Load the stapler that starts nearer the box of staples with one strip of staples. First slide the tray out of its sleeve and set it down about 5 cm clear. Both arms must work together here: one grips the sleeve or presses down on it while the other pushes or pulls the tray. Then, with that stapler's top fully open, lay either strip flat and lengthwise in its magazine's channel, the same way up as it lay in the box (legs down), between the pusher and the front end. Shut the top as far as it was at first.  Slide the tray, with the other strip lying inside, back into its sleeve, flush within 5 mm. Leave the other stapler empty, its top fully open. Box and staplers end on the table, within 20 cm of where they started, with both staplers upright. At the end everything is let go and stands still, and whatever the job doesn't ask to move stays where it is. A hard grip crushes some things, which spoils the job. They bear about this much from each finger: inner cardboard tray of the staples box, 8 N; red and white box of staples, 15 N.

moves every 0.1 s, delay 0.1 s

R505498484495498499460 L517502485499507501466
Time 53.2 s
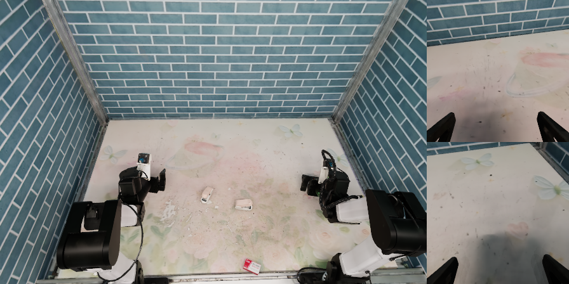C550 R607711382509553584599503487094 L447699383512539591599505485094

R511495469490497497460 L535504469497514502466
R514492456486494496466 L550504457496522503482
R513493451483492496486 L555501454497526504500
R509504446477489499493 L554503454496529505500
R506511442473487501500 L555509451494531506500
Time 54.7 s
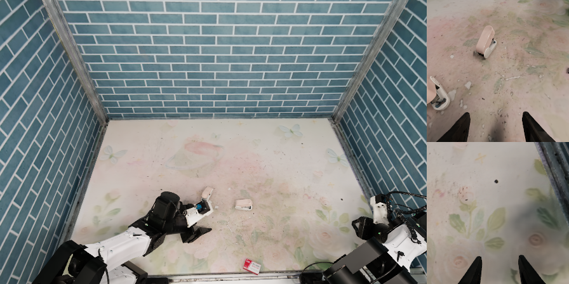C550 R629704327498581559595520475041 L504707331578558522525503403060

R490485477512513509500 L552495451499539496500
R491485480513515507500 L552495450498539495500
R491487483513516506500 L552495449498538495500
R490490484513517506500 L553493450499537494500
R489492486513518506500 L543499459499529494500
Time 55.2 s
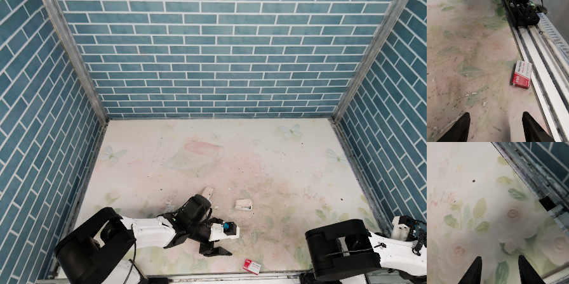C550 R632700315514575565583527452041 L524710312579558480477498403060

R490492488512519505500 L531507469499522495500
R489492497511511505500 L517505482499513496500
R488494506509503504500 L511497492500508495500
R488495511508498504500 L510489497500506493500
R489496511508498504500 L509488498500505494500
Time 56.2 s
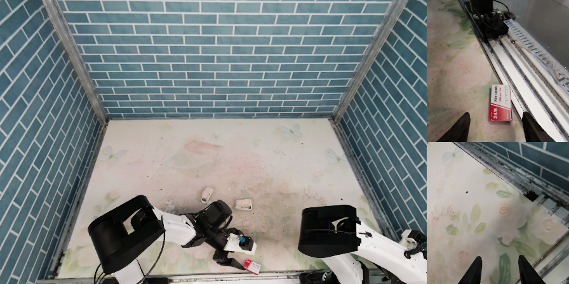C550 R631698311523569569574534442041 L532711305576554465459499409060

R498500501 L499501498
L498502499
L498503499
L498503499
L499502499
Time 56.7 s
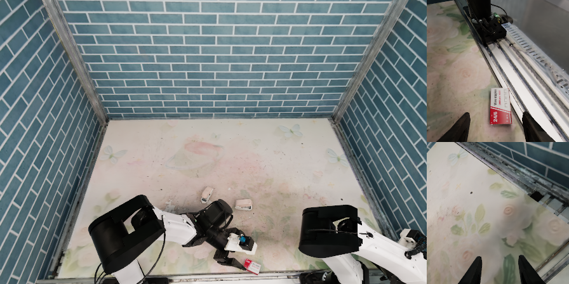C550 R630698312522568570574535443041 L533711304576554464458499409060

L499502500
hold
hold
hold
hold
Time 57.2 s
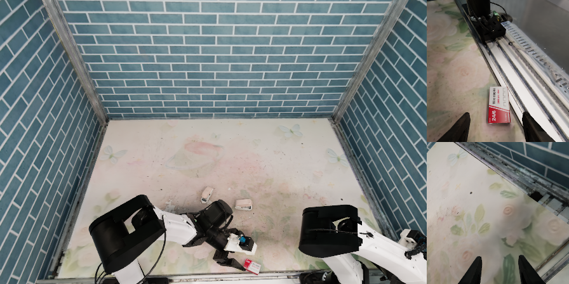C550 R630698312522568570574535442041 L532711304576554464458498409060

hold
L503506498
L505511496
L505510497
L505509499
L504508501502498498500
L503510500502498498500
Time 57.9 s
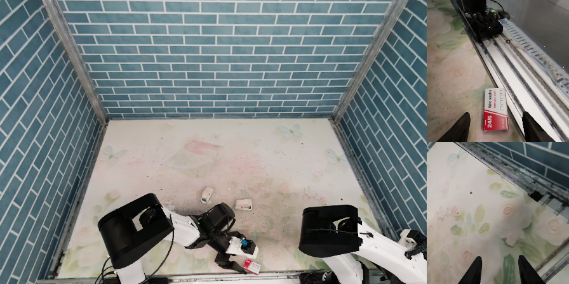C550 R630698312522568570574535442041 L534715302575554462456497410060

L501509500502497499500
L500509501502497500500
L500510502502497500500
L499512502501497500500
L498511502
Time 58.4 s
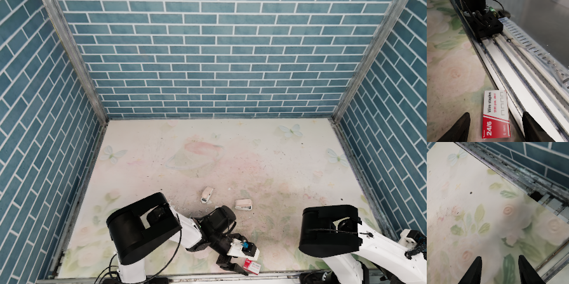C550 R630698312522568570574535442041 L535718302576553462456498410060

L497507502
L498503502
L498503502
L497504501
L497504501
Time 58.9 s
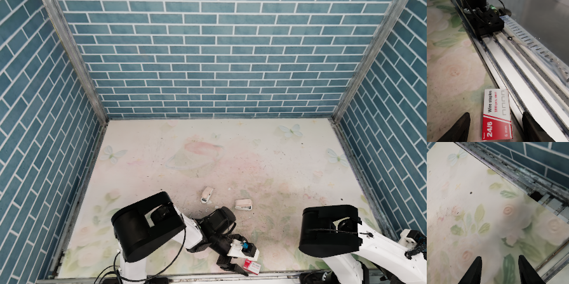C550 R630698312522568570574535442041 L535718302576553462457498410060

L497503501
L499502502
hold
hold
hold
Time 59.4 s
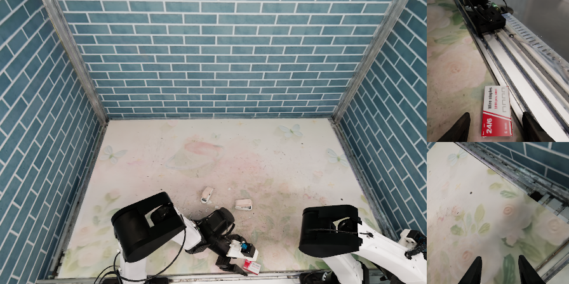C550 R630698312522568570574535442041 L535719302577553464458499409060

hold
hold
L499501500500500500495
L499501499500500500495
L499500499500500500495
L500500499500500501495
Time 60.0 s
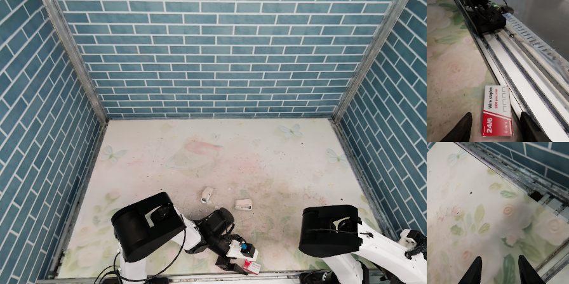C550 R630698312522568570574535442041 L535719302577553464458499409055

L500500499500500501495
L500500499500500501495
L499500499500501501495
L499500499499501501495
L499500499499501501495
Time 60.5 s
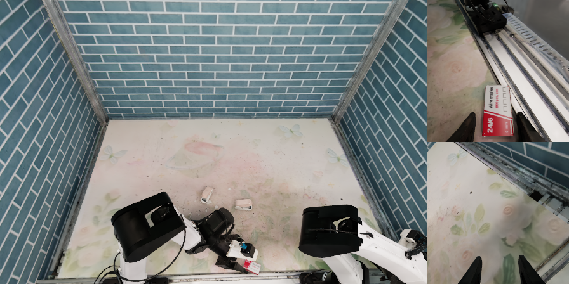C550 R630698312522568570574535442041 L535719302577553465459500409046

L499500499499500501495
L499500499499500501495
L499500499499500501495
L499500499500501500495
L500500499500501500495
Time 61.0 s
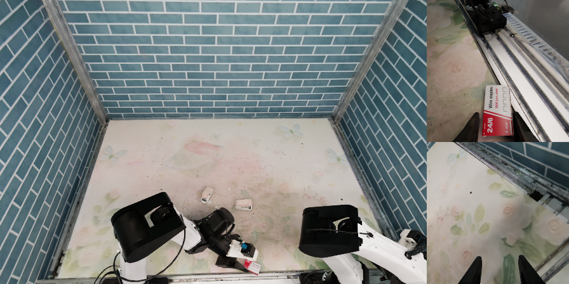C550 R630698312522568570574535442041 L535719302577554465459499409037

L500500499500500500495
L500500499500500500495
L500500499500500500495
L500500499500500500495
L500500500500500500495
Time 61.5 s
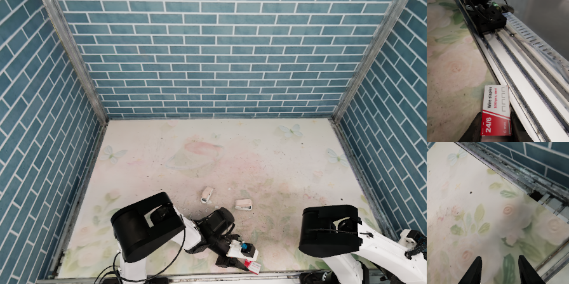C550 R630698312522568570574535442041 L535719302576554465458499409031

L500500500500500500495
L500500500500500500509
hold
R480503507503506506500 L500492500
R480503507503506506500 L500492500
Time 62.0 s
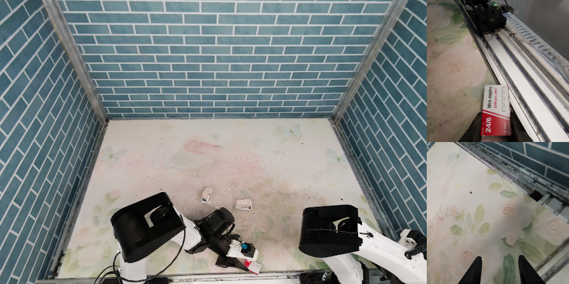C550 R630698312522568570573536442041 L534719302576554464458499409031

R484502506503505505500 L500492500
R493497504502503503500 L503493503
R497498502502502503500 L505493504502499497500
R499498502502502502500 L505493504502499496500
R499498502 L505493505502499496500
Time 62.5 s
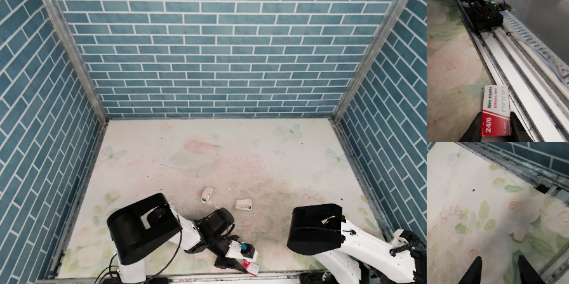C550 R626699313523568570570538440041 L533719301575555463458496409031

R500498501 L505493504502499496500
R500498501 L505493504502500496500
R500498501 L505494504502500496500
L503495503502500497500
L502497503
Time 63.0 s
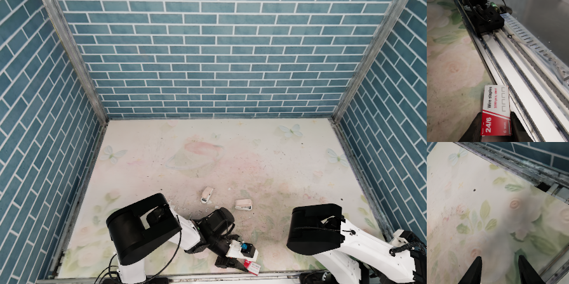C550 R625699313523568570569540439041 L534718302576554464458498409031

L501498502
hold
hold
hold
R493498511503490505500 L501491501499498500500
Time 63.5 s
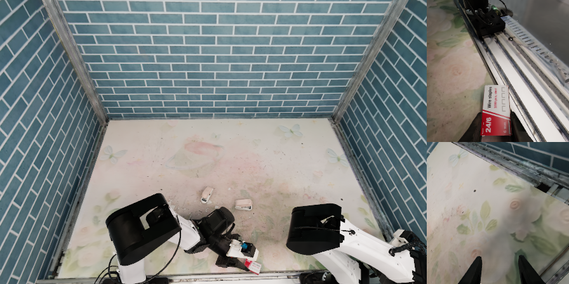C550 R625699313523567570569540439041 L534717302577554464458499409031

R485496521505480510500 L503482503499495499500
R478495529506471515500 L505475506499493498500
R479492528506470515500 L504476508498491499500
R480493526504471515500 L505483511497489500500
R478494525503472514500 L507486514496487500500
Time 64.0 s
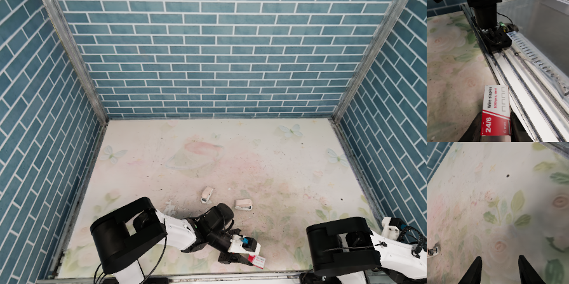C550 R615698323482563576575559469041 L537707305582549471465503406031

R474497524501472514500 L511489517496485499500
R472498523499472515500 L514488520497485497500
R469500521497471515500 L517488522499484495500
R467501519496471515500 L519488523499484494500
R463503515494472514500 L520493524499484493500
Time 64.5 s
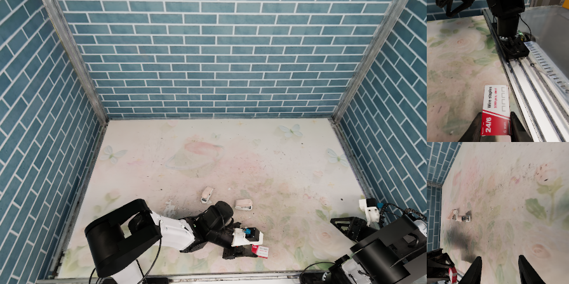C550 R601698331437554556564577498041 L540703311587545483481501402031

R460505513492472513500 L520499525499483494500
R457507508490472513500 L520504526499483494500
R456509506489471512500 L521503526500483493500
R454512500487472511500 L521505526500483491500
R453513496486471509500 L521506526501483491500
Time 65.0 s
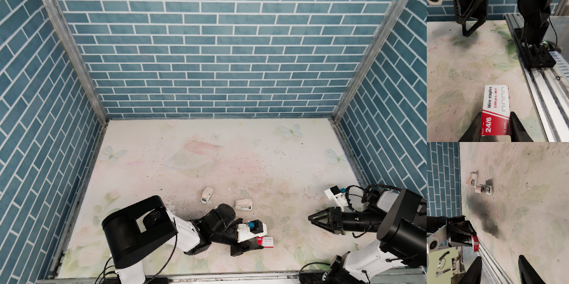C550 R582702333412545515547588509041 L545707318591542498499499400031

R453514490486473507500 L519508524501484490500
R455515487486475506500 L518508522502485490500
R464512490491484504500 L515510519502486490500
R472510494495493502500 L514511517503487490500
R484505500 L511503513503490491500
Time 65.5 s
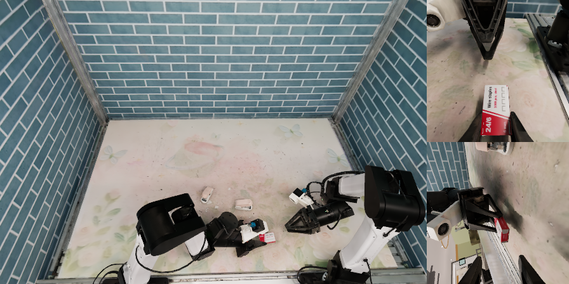C550 R564706328410538479537593508041 L549717323592538512514498401031

R492504500 L509495511503493493500
R497501500 L507489509503495494500
R498501499 L506492507502497495500
R498500497 L505495505501498496500
R498500497 L504496504501498497500
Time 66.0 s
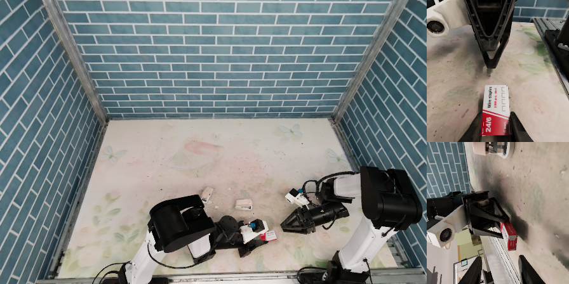C550 R563707329409537481537593506041 L551716324593533516517499402031

R499500497 L503499503
R499501498 L501501502
R500501498 L501502500
hold
hold
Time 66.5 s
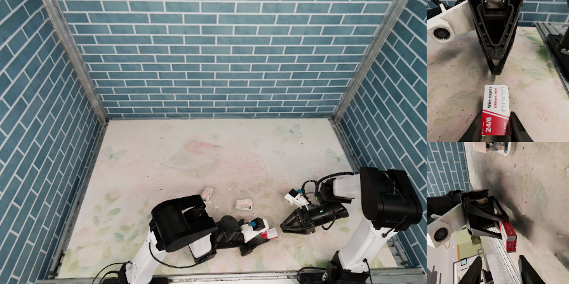C550 R562707328409537481537593506041 L551715326593532518519499402031

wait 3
R496500498
R492501497
R488501497499500500500
R487500500
R491499503498503501500
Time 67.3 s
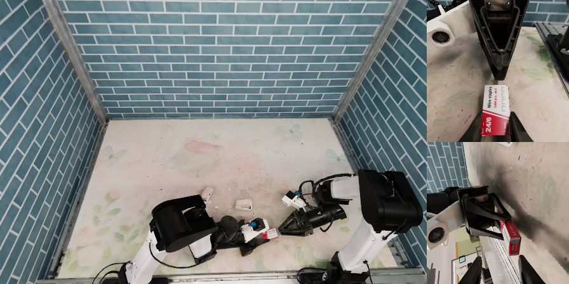C550 R559708326410538478538592508041 L552715325593532518519499402031

R495499505499503501500
R498499506499503501500
R499499504499503501500
R497499503
R496499503
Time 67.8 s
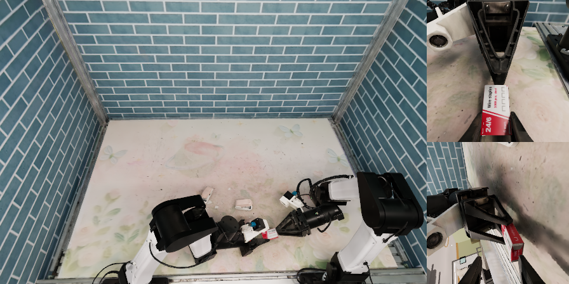C550 R559708326410538479538592506041 L552715325593532518519499402031

R495499503
R495499503
R494500502
R492500501
R491500501
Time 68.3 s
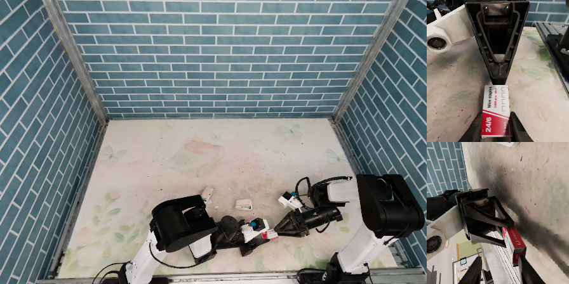C550 R557709326410539479538592506041 L552716325593532518519499402031

R491500502
R491500503
R491500503
R493499503
R496498503
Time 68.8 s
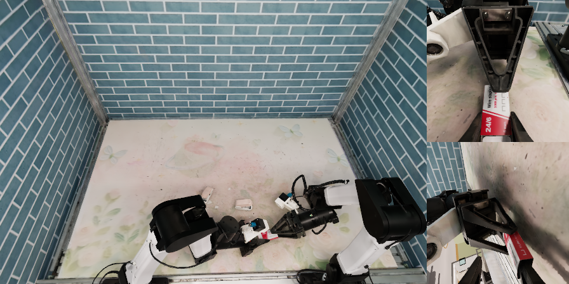C550 R554709325411540479539592507041 L552716325593532517519499402031

R497498503
R498498503
R498498503
R498498503
R498498502
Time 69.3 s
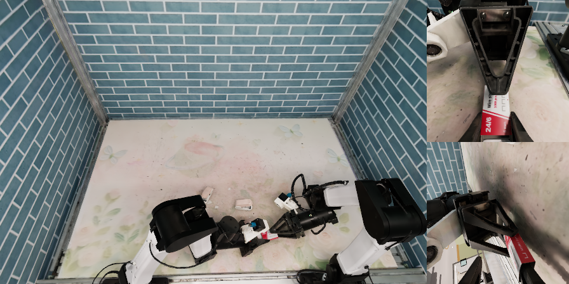C550 R553709326410539480538592505041 L552716325593532517519499402031

R499499502
hold
hold
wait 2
R510498502
R520496504
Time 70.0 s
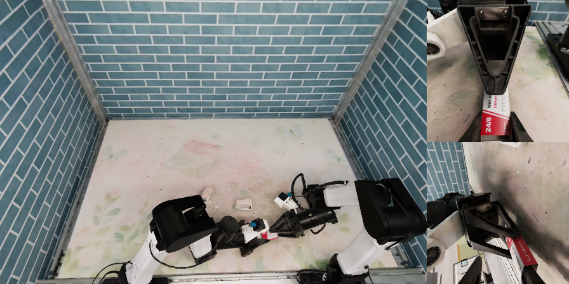C550 R553709326410538480537593506041 L552716325593532518519499402031

R527494505
R530493502
R526498487511497498500
R523503474522497497500
R516506470531494496500
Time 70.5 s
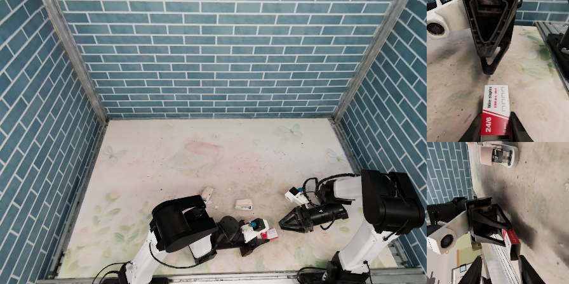C550 R563707329407536489535593511041 L552716325593532518519499402031

R512506475536491494500
R508508486539487493500 L500502500500500504500
R507510490540485492500 L500503500499500508500
R505510492539482492500 L500505500498499512500
R503510494538480491500 L500503499498500514500
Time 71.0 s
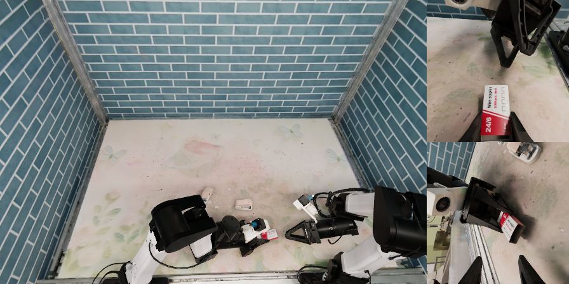C550 R565707323409541498533577555041 L552717326591537518520498402031

R502510496537478492500 L500505498499500515500
R500510497536477492500 L498510496498500517500
R498510497535475492500 L495514496498500516500
R497509499535474493500 L494515496498501513500
R496509503534473493500 L494511497499501509500
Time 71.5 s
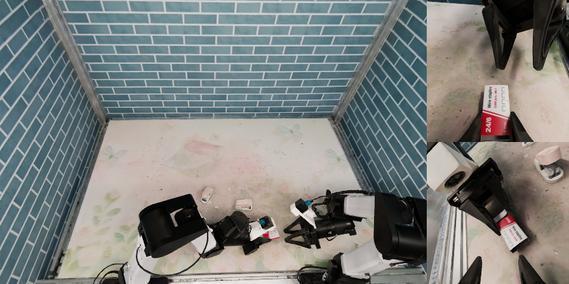C550 R563709323411546494516543589041 L553718326585549517520499402031

R495509508534472494500 L496506497500501506500
R492509514532471495500 L497503497500501504500
R489511516530471496500 L497503497500500504500
R493510512521479496500 L496503497500500503500
R499508507513488496500 L496503497500500503500
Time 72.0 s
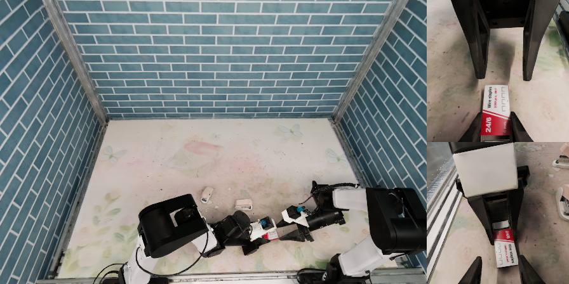C550 R558710327415550483483505598041 L553719326584551517520499402031

R504507502506495496500 L496503497500501503500
R505506500502497496500 L497503497
R505506500501498495500 L497503498
R505506500500498495500 L498503498
R504505500499499496500 L498502498
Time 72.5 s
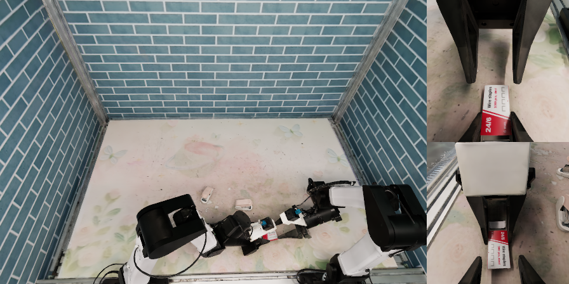C550 R558711328416552483480500598041 L552719326583552517520500402031

R503503500 L499502499
R502501498 L499502499
R501500498 L499502499
L499502499
L499502499
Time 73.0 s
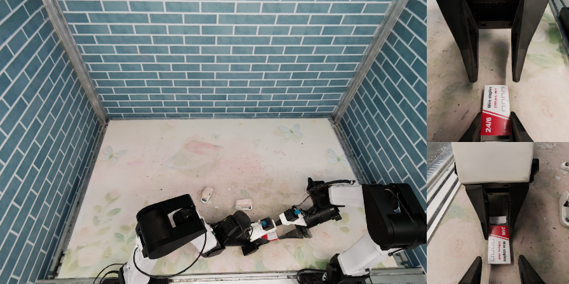C550 R559712327418554481478501598041 L552719325583553517520500402031

L499502499
L499502499
L499502499
L499502499
R499500500500500500516 L499502499500500501519
R499500500500500500516 L499502500500500501519
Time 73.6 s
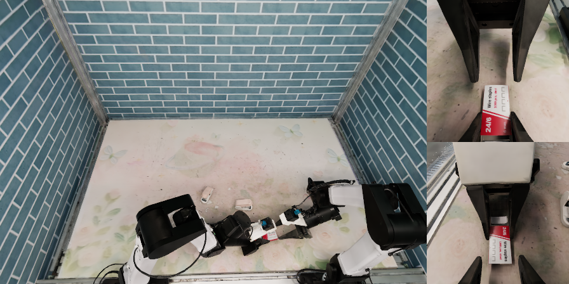C550 R559712327418554481478501598048 L552719325583553517519500402039

R499500500500500500508 L499502500500500500511
L498502502
L498502502
L498501502
R496504500501500501500 L493500501499499501500
R493508500 L488500500
R493508499 L487500500
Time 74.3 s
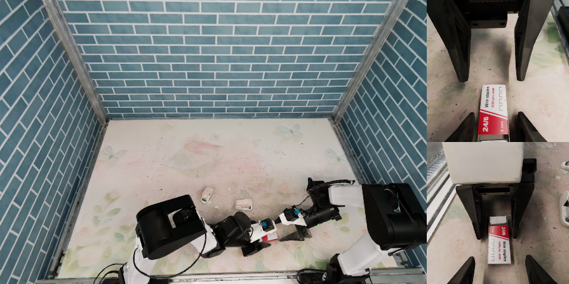C550 R558713328418555482478500598056 L551719324583553517519500402049

R493510497 L488500501
R494509498 L490499501498499500500
R494510497 L490499501
R495507498 L492499501
R496507498 L496499501
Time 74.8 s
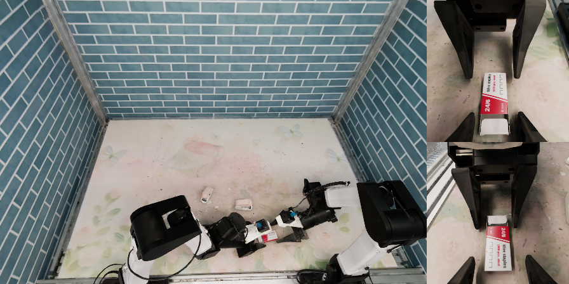C550 R557716327419555482478500598056 L547719324582554517520500402049

R497507499 L498499501
R497508497
R497506497
R497503497
R497501497
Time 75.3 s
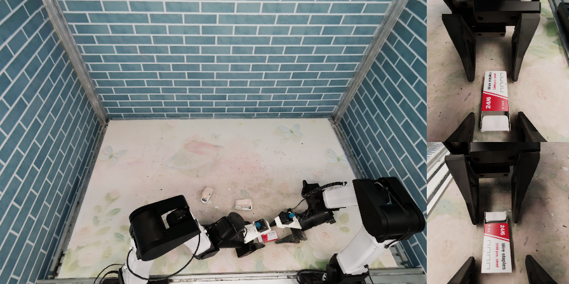C550 R557719328419555482479500598056 L547719324583554517520500402049

R498500496
R498500496
R498500496
R498500497
hold
